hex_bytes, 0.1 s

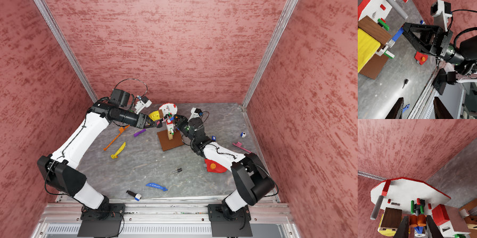R -10 635 534, -54 15 83, 43 90 12, 19. L -124 579 441, 80 58 11, 54 -64 -55, 37. Camera 889, 0 77 64, 100 0 0

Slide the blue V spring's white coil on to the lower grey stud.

812809807800800800FFF8008008008008008009A0
